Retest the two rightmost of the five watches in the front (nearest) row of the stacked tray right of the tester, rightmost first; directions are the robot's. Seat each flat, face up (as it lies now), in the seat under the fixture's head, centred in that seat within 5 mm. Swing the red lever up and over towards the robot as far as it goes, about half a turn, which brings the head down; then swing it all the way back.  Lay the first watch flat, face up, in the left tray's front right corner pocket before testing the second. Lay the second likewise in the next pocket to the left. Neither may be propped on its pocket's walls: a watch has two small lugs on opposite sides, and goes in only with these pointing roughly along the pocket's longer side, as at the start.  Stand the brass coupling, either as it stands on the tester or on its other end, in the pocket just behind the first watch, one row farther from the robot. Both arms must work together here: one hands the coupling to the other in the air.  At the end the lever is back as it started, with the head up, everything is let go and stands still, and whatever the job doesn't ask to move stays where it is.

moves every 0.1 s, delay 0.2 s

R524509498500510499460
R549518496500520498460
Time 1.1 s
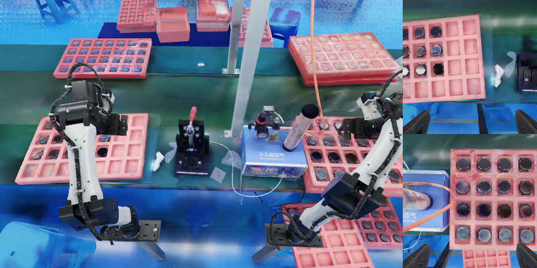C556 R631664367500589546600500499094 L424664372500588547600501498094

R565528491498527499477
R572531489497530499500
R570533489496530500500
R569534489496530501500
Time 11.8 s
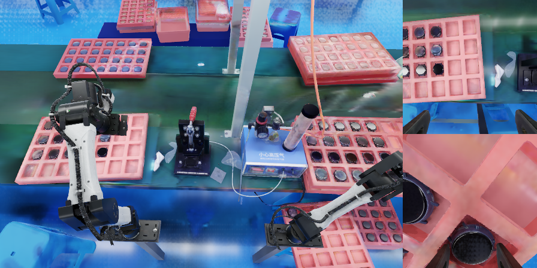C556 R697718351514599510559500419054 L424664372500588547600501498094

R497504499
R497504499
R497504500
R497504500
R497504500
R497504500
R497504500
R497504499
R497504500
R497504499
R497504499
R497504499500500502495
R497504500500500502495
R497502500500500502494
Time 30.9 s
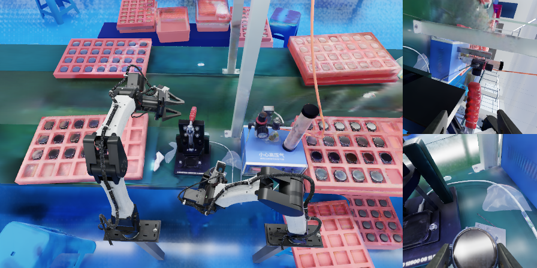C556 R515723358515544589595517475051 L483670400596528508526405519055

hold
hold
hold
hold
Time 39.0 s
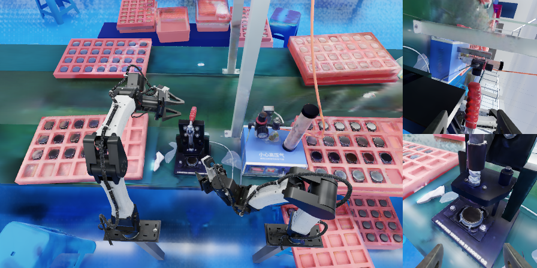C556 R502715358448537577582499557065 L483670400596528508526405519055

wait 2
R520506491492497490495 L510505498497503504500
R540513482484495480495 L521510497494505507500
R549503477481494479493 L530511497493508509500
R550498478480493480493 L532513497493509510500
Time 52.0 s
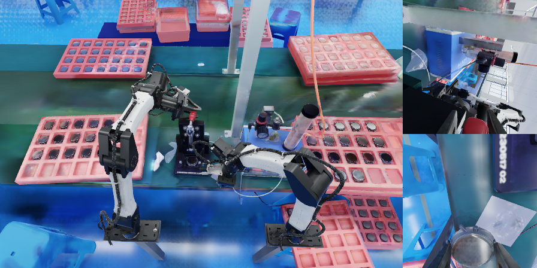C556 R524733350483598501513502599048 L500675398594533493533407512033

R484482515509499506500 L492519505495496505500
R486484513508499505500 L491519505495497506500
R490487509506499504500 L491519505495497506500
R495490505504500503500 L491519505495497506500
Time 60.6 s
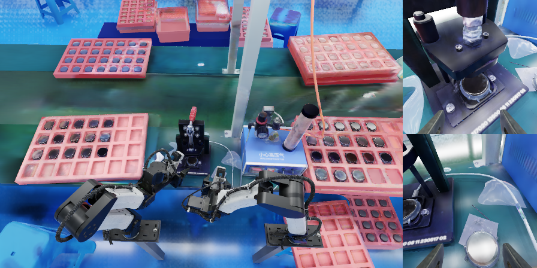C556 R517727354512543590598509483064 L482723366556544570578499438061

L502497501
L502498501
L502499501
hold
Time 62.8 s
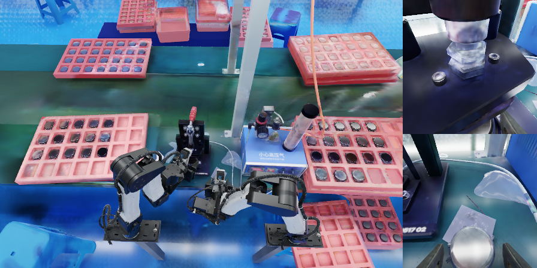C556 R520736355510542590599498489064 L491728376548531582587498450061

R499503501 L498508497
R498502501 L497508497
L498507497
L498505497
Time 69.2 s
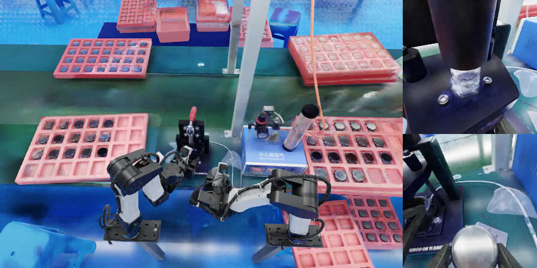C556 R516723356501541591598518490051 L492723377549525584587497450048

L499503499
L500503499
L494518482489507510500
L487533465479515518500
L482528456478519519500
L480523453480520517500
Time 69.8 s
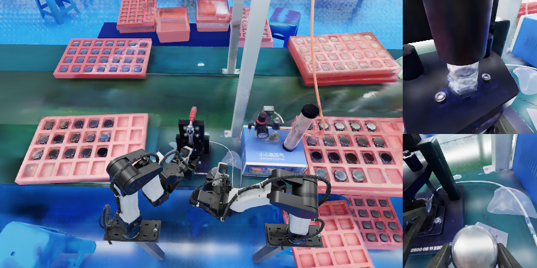C556 R516723356501541591598518491051 L492724376550529581585497448048

R497500501 L478522454481522515500
R495500502 L476521455482523514500
R481494505502494501500 L473514457484524511500
R470491507504487501500 L474510456486526509500
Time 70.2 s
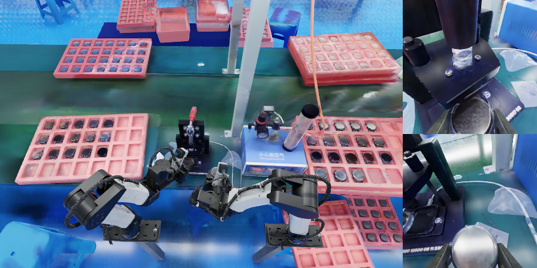C556 R515722357501541591598519491051 L486721368559540570577497437048

R469492507506481499500 L464499475495517508500
R472494506506476498500 L456483494505508506500
R477500506506472495500 L451479502513502505500
R474498506506469495500 L450482501518501506500
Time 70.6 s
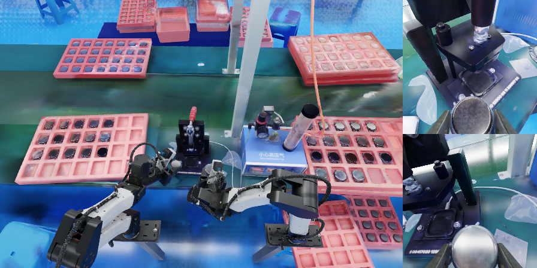C556 R509719358492536593598520501051 L472718365563547563571499430048

R468495506507467497500 L448488499519499507500
R465495504508466497500 L447492499520498508500
R463496503508464497500 L444495500520496509500
R464501501508463496500 L442493502520494511500
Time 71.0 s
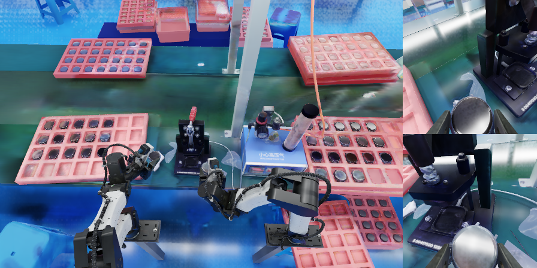C556 R505720361473534590596512524051 L450711371551537578580514441048

R472515505505469493500 L453510497511494505500
R481527509502475490500 L466524491503495499500
R479528514501482491500 L482528491498498495500
R473523518500487495500 L489525494495500493500
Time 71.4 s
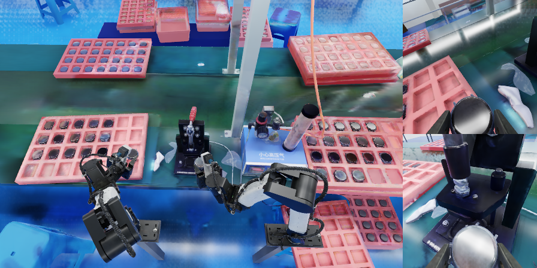C556 R499719365454531583588506547051 L427713373536529589588523457048

R468513518501490499500 L500519495495502493500
R471510516501491500500 L504517495495503493500
R482512508500492499500 L506509497498504496500
R489515502499493498500 L505503498500504498500
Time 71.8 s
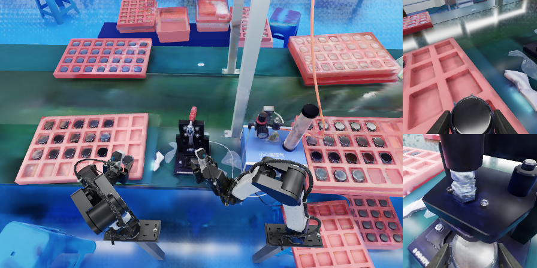C556 R494723372451534580586501552051 L422722371534534588591511461048

R493515497499493498500 L505498499501504500500
R493515497499493498500 L505497499501503500500
R493515497499493499500 L505497499501503500500
R493515497499493499500 L505497499501503500500
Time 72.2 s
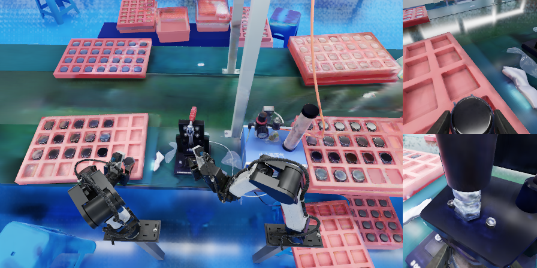C556 R492723375450533580585501552051 L422724371535535587591508460048

R494510497500494500500 L505498499501503500500
R494500498501496502500 L504498499
R495494499501497503500 L503499499
R497495500501499503500 L502500499
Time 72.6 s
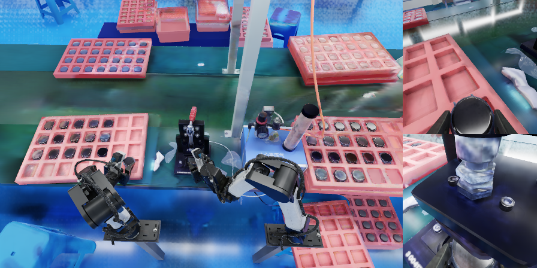C556 R491728374448537577583499556051 L423724371536534587591510459048

R499497500
hold
hold
R502502500
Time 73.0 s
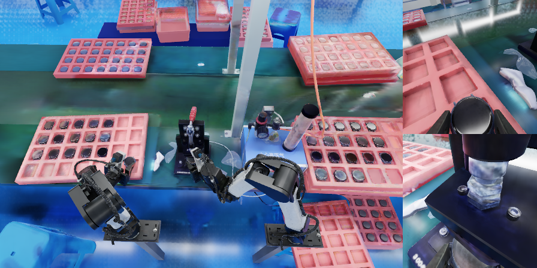C556 R490727374446534576582501558051 L423723371537534586590509458048

R502502500
R502502500
R502502500
R502502500
R502502500
R502502500
R501502500
R502502500
R502502500
R502502500
R501502500
R501502500 L500505499498500499500
R502502500 L500509498496501498500
R502502500 L500509498496501498500
R501502500 L500512496495501497500
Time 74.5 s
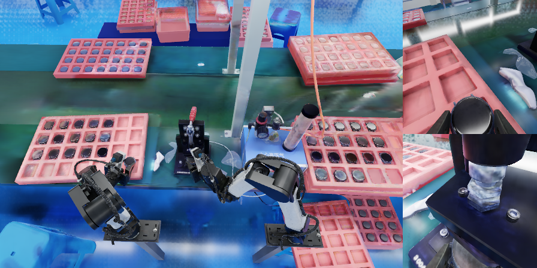C556 R490726374445534577582501558051 L423724371537534586590509457048

R501502500 L502514495495500496500
L502515495494500495500
L503515495494500495500
L503514495495500495500
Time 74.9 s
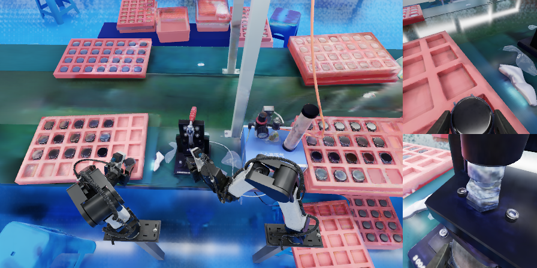C556 R490726374446534577582501557051 L423726370538536585590507457048

L503514495495500495500
L502511496496500496500
L501508497497500497500
L501505498498500497500
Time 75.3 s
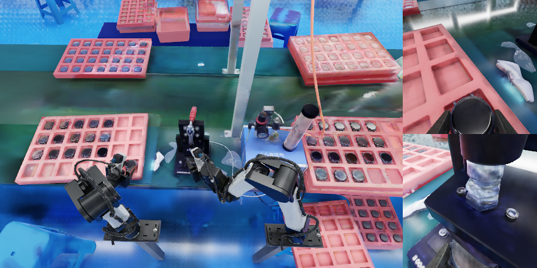C556 R490726374446534577582501557051 L424728369540538583590502456048

L501505498498500497500
L501505497498500497500
L501505497498500497500
L502504498
L502503499
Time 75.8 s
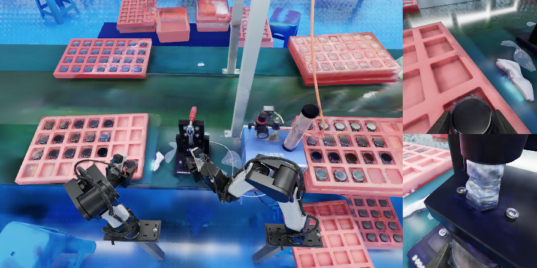C556 R490726374446534577582501557051 L424729369540539583590501456048

L502502499
L501502499
L501502499
L501502499
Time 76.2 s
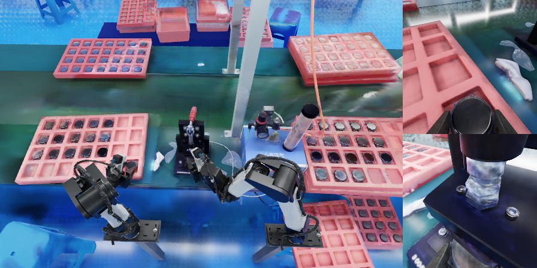C556 R490727374446534577582501557051 L424730369541538583590499456048

L501502499
L501502499
L501502499
L501502499
L501502499
L501502499
L500502499
L500502499
L500502499
L501502499
L500502499
L500501499
L500501499
L501501499499499500514
L501502499499499500512
L500501499499499500509
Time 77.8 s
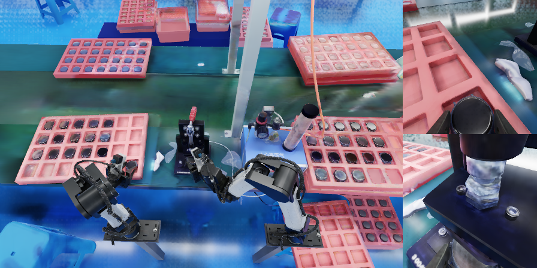C556 R490727374446535577582501557051 L424730369541538583590499456049

L497502499
L497502500
L498501500
R499504502499500499500 L497492502503499505500
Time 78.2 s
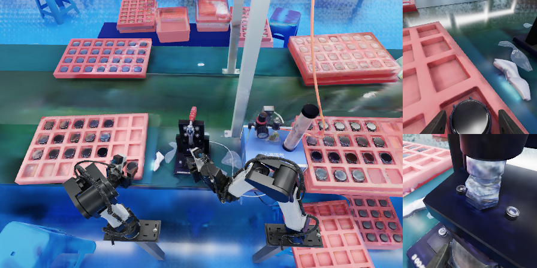C556 R490727374446535577582501557051 L425729369542538583589499455058

R497507503499500497500 L495484503505499507500
R496509504498500497500 L494478504508499509500
R495505505 L496480505508501507500
R495499505 L499482504507502505500
R496500504 L500483504507502504500
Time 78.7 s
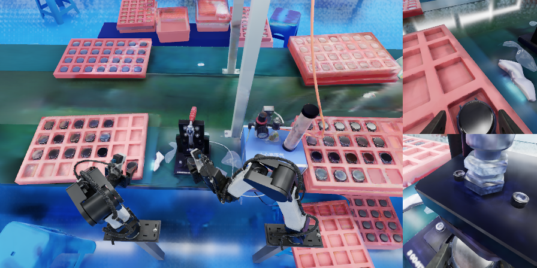C556 R490729374447537576582499557051 L423727369537538585590506458058

R497500503 L499480504508502505500
R497500504 L499480504508503505500
R497500503 L499481504508503505500
R497500503 L500482504508503505500
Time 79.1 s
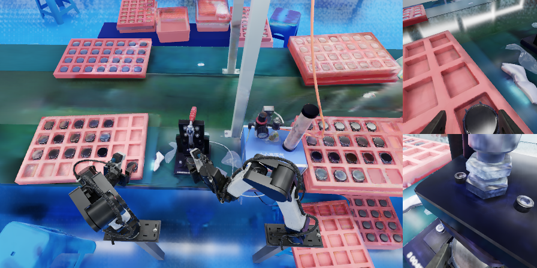C556 R490729374447537576582499557051 L422724370535537586590511459058

R498500501 L500480505509503506500
L500482505508503505500
L500484504507503504500
L500486504506503504500
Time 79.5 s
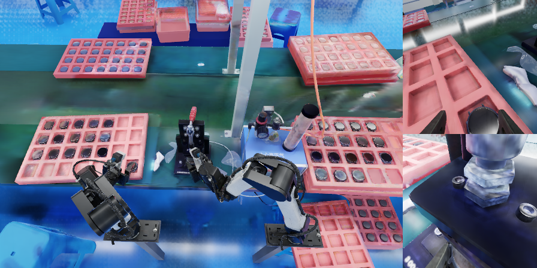C556 R490729375447537576582499557051 L422722370534535587590515459058

L500487504506503504500
L500487504506503503500
L500488503506503503500
L500488503506503503500
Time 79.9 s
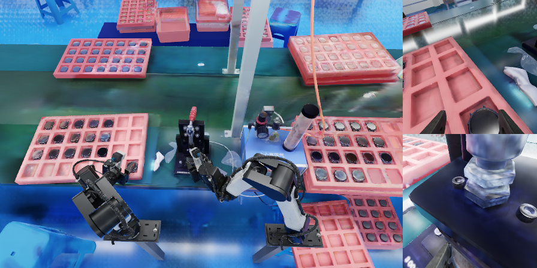C556 R490729375448537576582499557051 L422721370534535588590516459058

L501488504505503503500
L501490503505503502500
L500492503504502502500
L499494502503502501500
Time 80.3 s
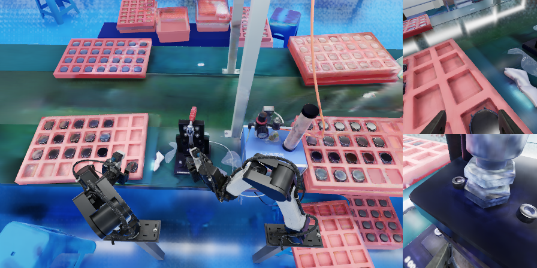C556 R490729375447537576582499557051 L422720371534533588589518459058

L500497502
L499498502
hold
hold
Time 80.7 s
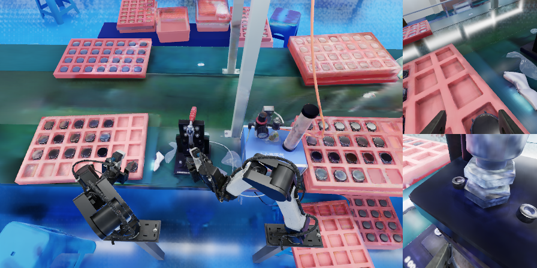C556 R490729375447537576582499557051 L422718371535531588588520458058

L499502500
L500503499
L500502500
hold
